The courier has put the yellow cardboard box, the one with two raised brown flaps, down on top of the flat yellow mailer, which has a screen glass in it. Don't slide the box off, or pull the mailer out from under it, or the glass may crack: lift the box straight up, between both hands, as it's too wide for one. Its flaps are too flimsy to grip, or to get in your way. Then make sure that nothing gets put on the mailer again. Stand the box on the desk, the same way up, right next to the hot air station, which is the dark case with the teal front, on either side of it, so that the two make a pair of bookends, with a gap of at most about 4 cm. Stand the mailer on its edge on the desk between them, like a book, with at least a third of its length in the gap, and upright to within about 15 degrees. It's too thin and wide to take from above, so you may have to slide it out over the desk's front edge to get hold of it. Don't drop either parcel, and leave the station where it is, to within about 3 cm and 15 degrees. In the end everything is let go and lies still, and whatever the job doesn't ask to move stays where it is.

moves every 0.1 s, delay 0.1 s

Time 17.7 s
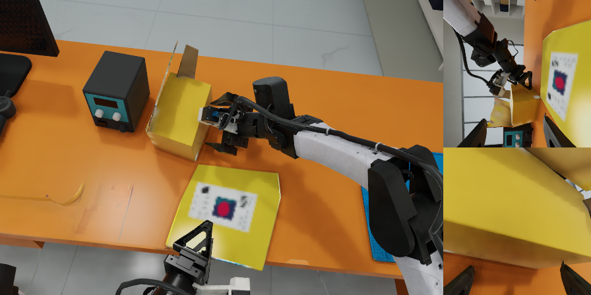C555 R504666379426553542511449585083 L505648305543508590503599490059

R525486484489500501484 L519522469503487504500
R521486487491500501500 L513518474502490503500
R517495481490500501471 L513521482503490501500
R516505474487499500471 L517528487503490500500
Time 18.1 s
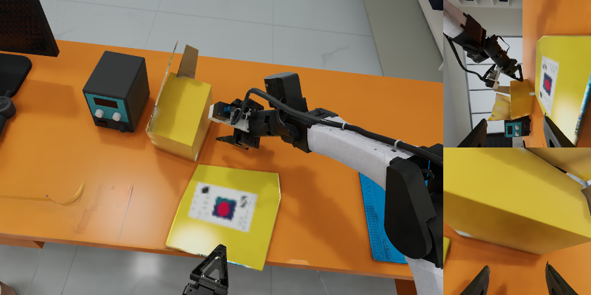C555 R510662375427557537511457590051 L511653296534507594500600493059

R518511467484499499486 L522537485503490502500
R515506476488499500500 L516531486502493503500
R514504478489500501470 L516529490502494503500
R513504478489500501470 L517529494502494502500
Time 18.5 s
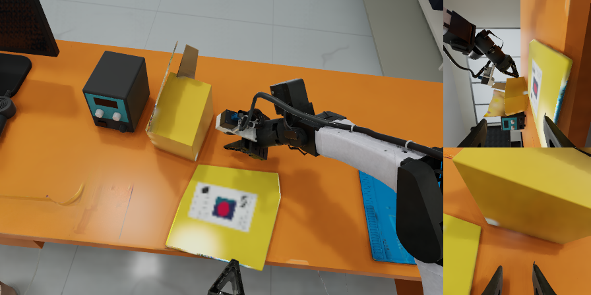C555 R514666367427563527509469595020 L517661293526504596499600496059

R512506476488500500491 L518533495502494502500
R511505480489500500500 L514534494502495504500
R509503485491500500500 L509526493502496504500
R504504491492500501500 L507520497502497504500
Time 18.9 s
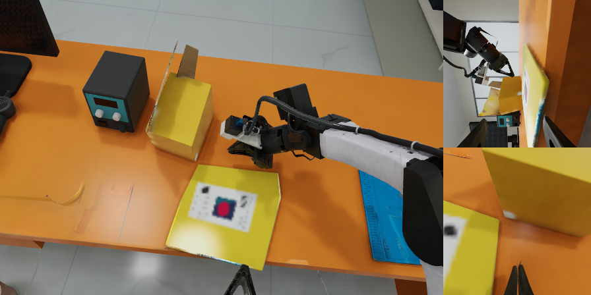C555 R516668361428566520508480598000 L522668293521503598500600497059

R501505495492500501500 L506517501501497503500
R498506497493500500500 L506517503501498503500
R496507501494500501500 L505517504500498503500
R495513502493500500500 L504518505500498503500
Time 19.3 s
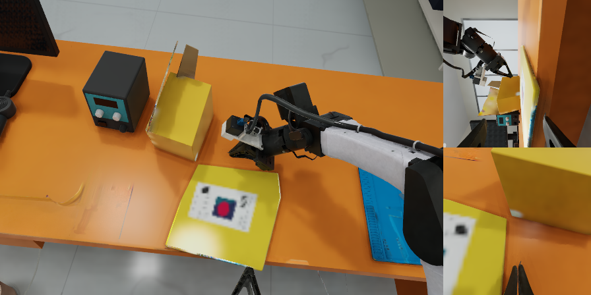C555 R517668359428567516508485599000 L524670293519502598500600498059

R495521499491500499500 L503517507500497502500
R495525498491500499500 L502517509500497501500
R496523497492500499500 L501517509500497501500
R497518498494500499500 L500516506
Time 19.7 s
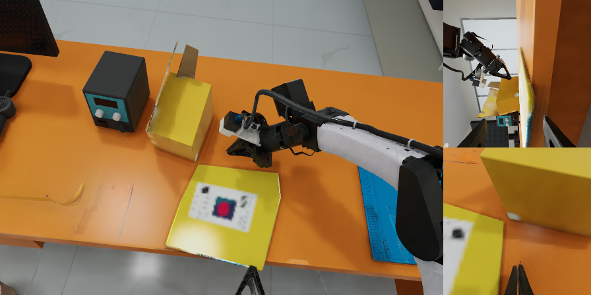C555 R516668360427567513508489599000 L526672294517502598498600498059

R498515498495500499500 L500514504
R499514498495500500500 L499514502
R500516497495500499500 L499514502
R500517496495500499500 L499514502
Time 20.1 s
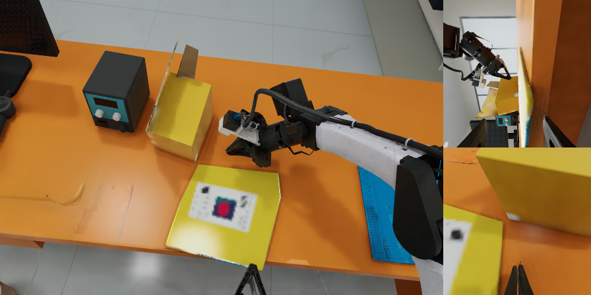C555 R515669361427567513508490599000 L526672295517502599499600498059

R500514497496500499500 L499514502
R500508498 L498511502
L499506502
hold
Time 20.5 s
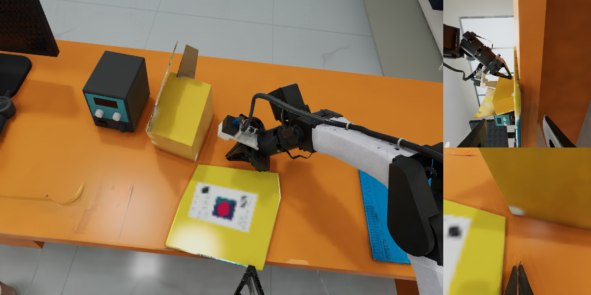C555 R515673360428569510508494600000 L526675295516503599497600498059

hold
hold
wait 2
R497507500
R495514500502499501500
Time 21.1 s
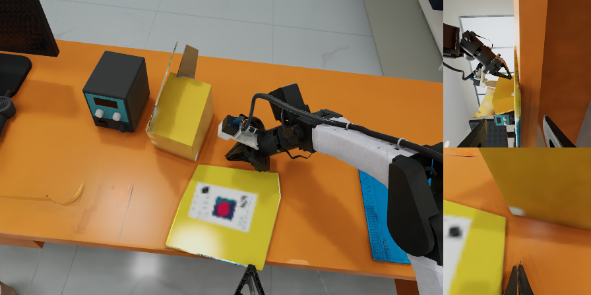C555 R515673360428568510508494600000 L526675296516502599498600498059

R496518500
R499521495
R500518492497500498500
R501515491497500498500
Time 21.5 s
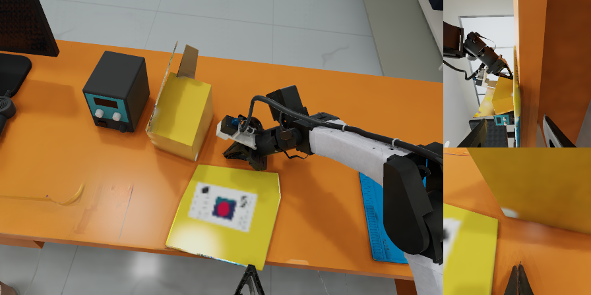C555 R514674362426566513508490599000 L526675296515502599498600498059

R500513481497499498500
R498514472496498498500
R498510464497498498500
R498507459497499497500
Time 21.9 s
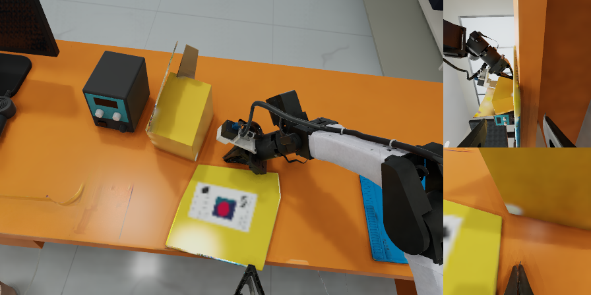C555 R514676360426566512508491599000 L526675296515502599498600498059

R498507456497500496500
R499507457497500496500
R500507461497501496500
R501507464497501496500
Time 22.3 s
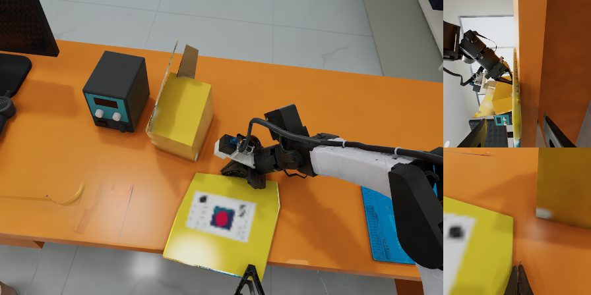C555 R513676350425565511507491599000 L526675296515502599498600498059

R503496483497501496500
R505487498498501496500
R504480512505502497515
R502475523513503500515
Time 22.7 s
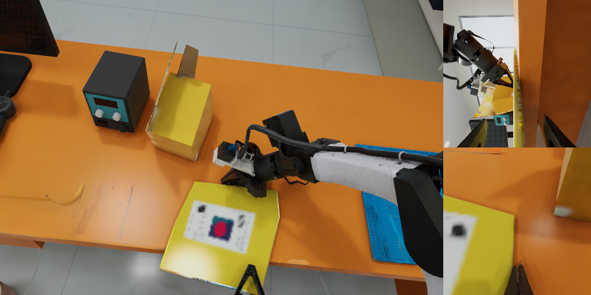C555 R513676345427568508507496600002 L526675296515502599498600498059

R501474529520503501532
R502473530525504501522
R504474530527505500532
R507477526525505499522
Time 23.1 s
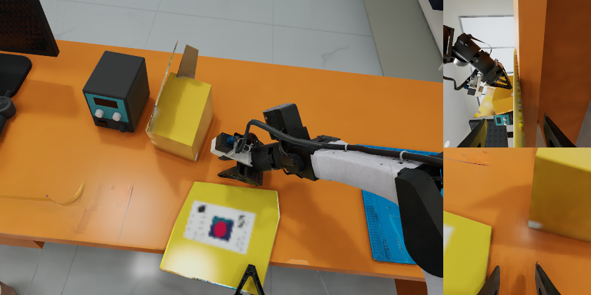C555 R510671354425562522510478597042 L526675296515502599498600498059

R508482522524506498532
R507482522525506498522
R505485526522506497523
R502487529518505497513
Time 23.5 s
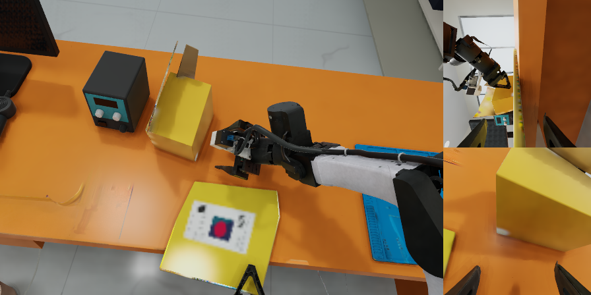C555 R510667363424552540514454588082 L526675296515502599498600498059

R502492524512504497506
R498498524508503497500
R497504522504503497500
R496507521503503497500
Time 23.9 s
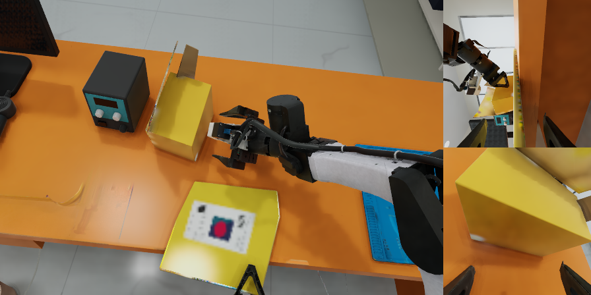C555 R508663370425547547516444582091 L526675296515502599498600498059

R497507518502503498500
R498505515502502498500
R499504513501502498500
R500504512501502498500
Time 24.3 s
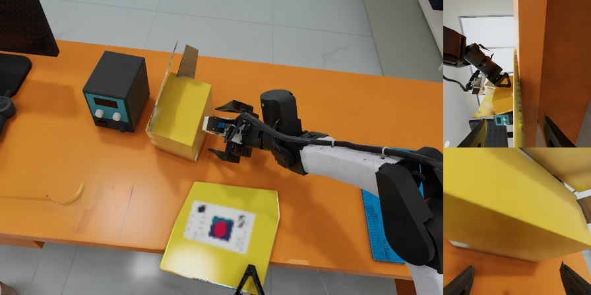C555 R506665375426547547516444581091 L526675296515502599498600498059

R500504512502502498500
R500505511501502498500
R501505510501502497500
R502504508501502498500
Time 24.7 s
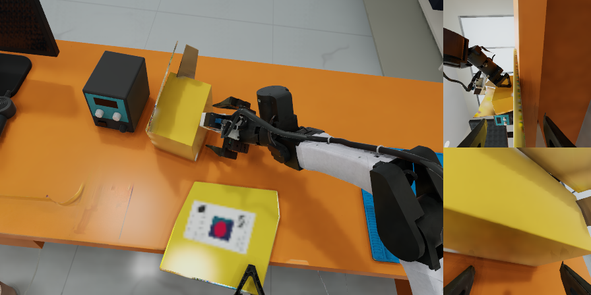C555 R505665377426547547516444581091 L526675296515502599498600498059

R503503506502502498500
R504503505502502498500
R504503505502502498500
R504503505502502498500
R504503504502502498500
R504503504501502498500
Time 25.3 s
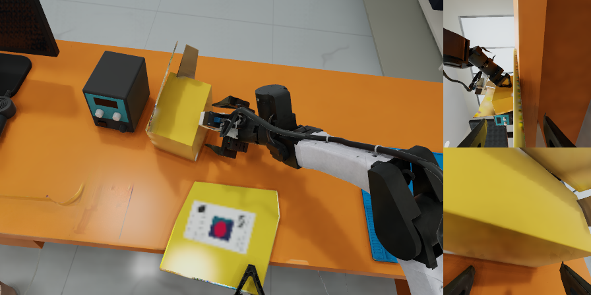C555 R504666378426548547516444581091 L526675296515502599498600498059

R503502503
R502501503
R501500502
hold
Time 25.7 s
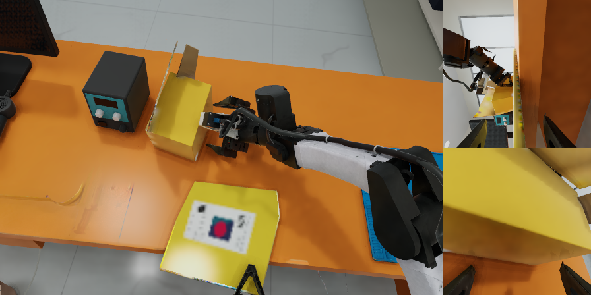C555 R505666379427548549516443580091 L526675296515502599498600498059

hold
hold
hold
hold
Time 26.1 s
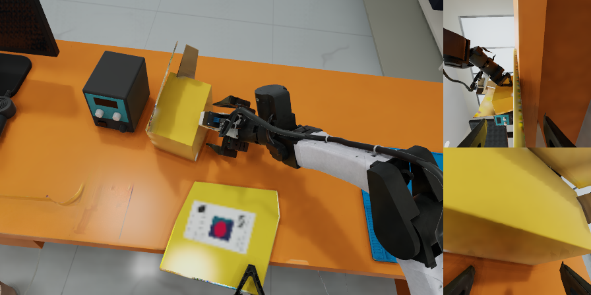C555 R505666379427548549516443580091 L526675296515502599498600498059

hold
L500498500501500500471
L500496500501499501471
L500498500500499502460
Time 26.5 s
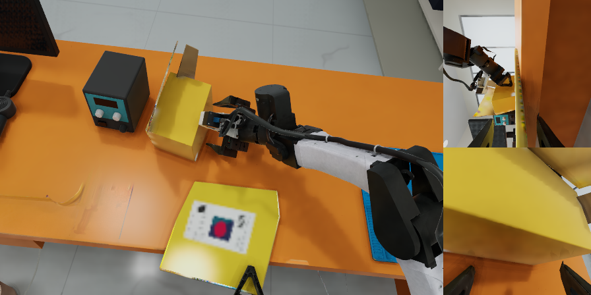C555 R505666379428548549516443580091 L526675296516502599499600498038

L500498500500499502469
L500496500500499499487
L500495500500500498495
L500495500500500498495
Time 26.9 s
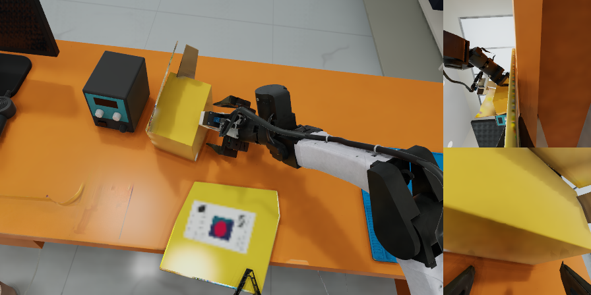C555 R505666379428549549516443580091 L526676296515502599495600498005

L499495500
L499475500499500498496
L499454500498500499496
L492440500497500495496
L485433501496499487496
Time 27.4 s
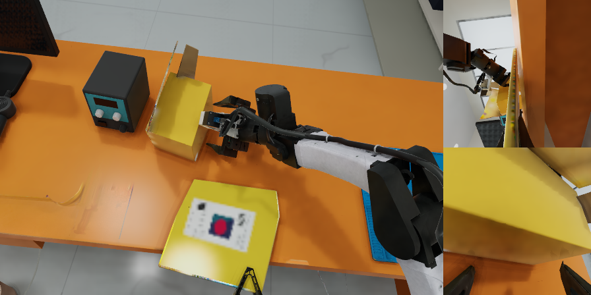C555 R505666379428549549516443580091 L526671296515504599489599497005

L478441502495499477496
L473450503494498470496
L467462505494497467496
L463467506494497466496
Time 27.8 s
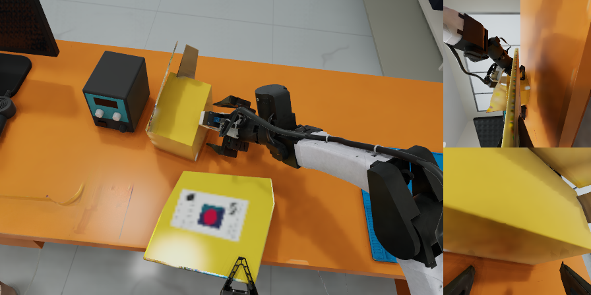C555 R505666379428549549516443580091 L519657296514508599501600492005

L460468507494497465496
L459467506494497467496
L459467506494496467496
L459468506494496467496
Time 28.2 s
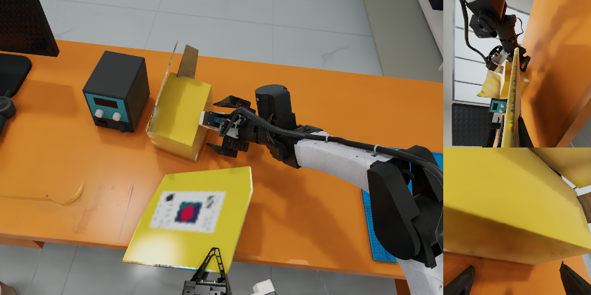C555 R505666379428549549516443580091 L507650298514510598529595486005

L458469506495496466496
L457471506495496467496
L457472505495497469496
L458473505495497470496
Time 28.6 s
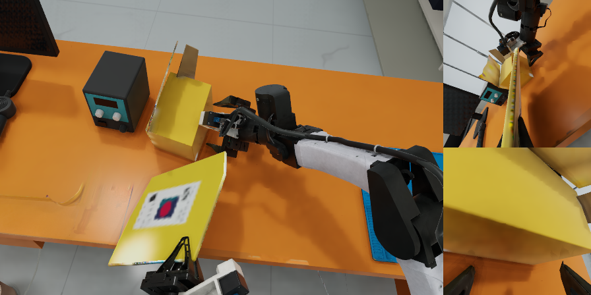C555 R505666379428549549516443580091 L496643299514512598553583482005

L457474505494497471496
L457475505494497471496
L458476505494497470496
L458477505495497470496
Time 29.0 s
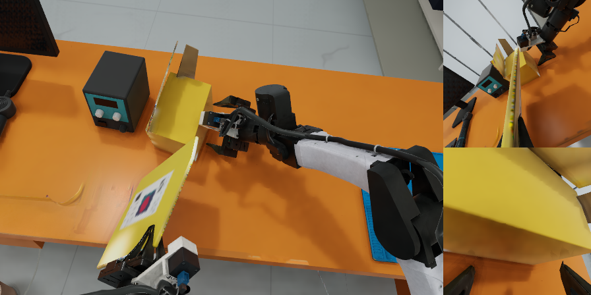C555 R505666379428549549516443580091 L481634301515515598577561479005

L458479505495497472496
L458480504494497473496
L459481505494497473496
L461481505494497471496
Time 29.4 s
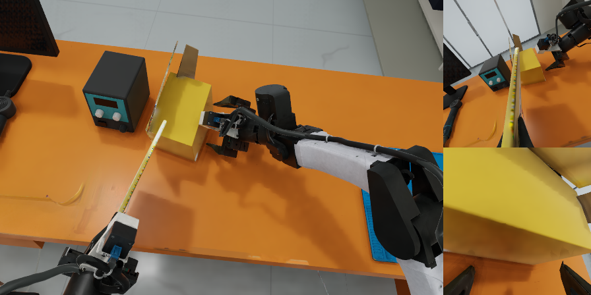C555 R505666379428549549516443580091 L468627303515517597591537479005

L466485510494498472496
L471489513494498473496
L480495524496500483496
L489499533497501491496
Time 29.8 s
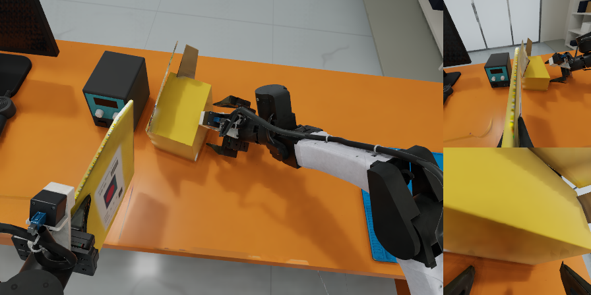C555 R505666379427548549516443580091 L456620308515517597598507483005

L496503527498503499496
L504507527499506503496
L510509531499507504496
L509511527499506505496
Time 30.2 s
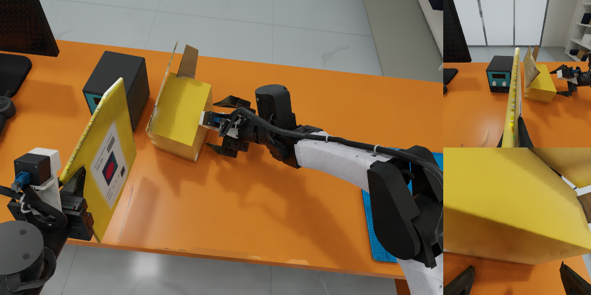C555 R505666379427548549516443580091 L453619319514517598599497487005

L511510528499506506496
L513503532500506503496
L511499529500505502496
L513493531501505500496
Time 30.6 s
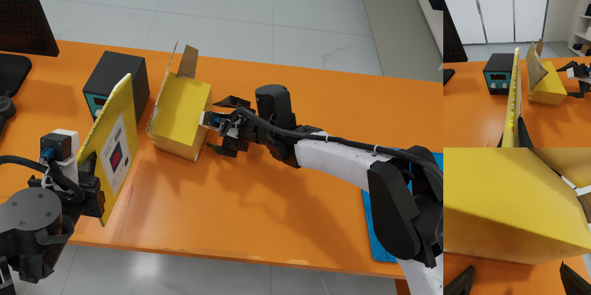C555 R505666379427548549516443580091 L454625329513521597599502486005

L515487536503505498496
L513487532503505499496
L513491532502505500496
L513490536503505500496
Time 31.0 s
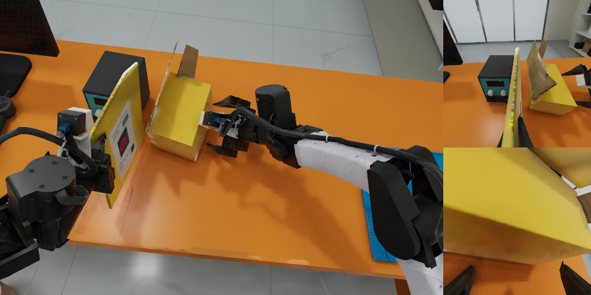C555 R505666379427548549516443580091 L456627340513522597599502486005

L513488532503504499496
L512489532503504499496
L513487531503504499496
L512487532504504499496
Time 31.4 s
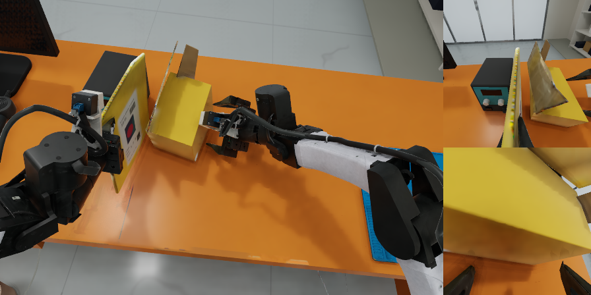C555 R505666379427549549516443580091 L458628351514523596599502485005

L510487521504504499496
L509487518504504499496
L509486517504504499496
L509485519504503499496
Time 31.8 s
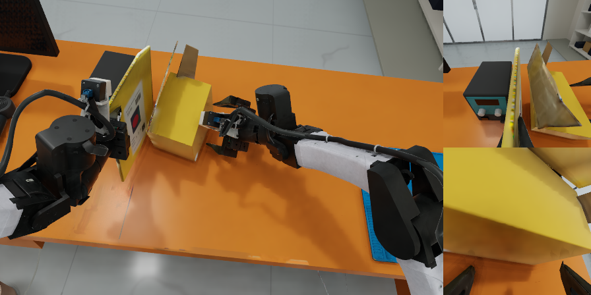C555 R505666379427549549516443580091 L459629358515523596599501485005

L508486516503503500496
L507486514504503500496
L506486512504503500496
L506488512503502500496
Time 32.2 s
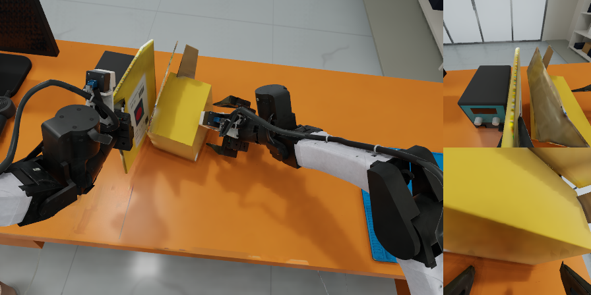C555 R505666379427549549516443580091 L460629362515522596599501484005

L507487512503502499496
L507485511504502499496
L505487508503502499496
L504487506503502500496
